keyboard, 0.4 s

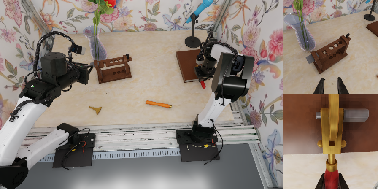R 328 770 509, 6 100 0, 99 -6 13, 18. L -239 558 438, 33 51 79, 93 -1 -38, 22. Camera 829, -1 88 47, 100 1 0

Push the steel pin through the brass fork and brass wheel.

R> d1 r6 w14 i2 x18 L> x1
